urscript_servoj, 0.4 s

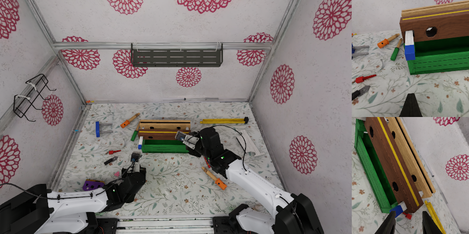R joints 30 69 44 -6 -1 -44, 323 -112 200, 74 45 -50, 67 -44 60, 38. L joints -60 73 19 16 -52 -24, 252 128 111, 93 -4 -36, -10 -99 -12, 0. Camera -117 -51 881, 64 0 -77, -1 -100 -1
servoj([0.5268, 1.1971, 0.7629, -0.1087, -0.0127, -0.7626]) # right
rq_move(151) # right
servoj([-1.0545, 1.2675, 0.3295, 0.2810, -0.9025, -0.4197]) # left
rq_move(255) # left

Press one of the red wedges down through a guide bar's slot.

servoj([0.4336, 1.2710, 0.9462, -0.4314, -0.0810, -0.4732]) # right
rq_move(154) # right
servoj([-0.9980, 1.4755, 0.2699, 0.9414, -0.9626, -0.2358]) # left
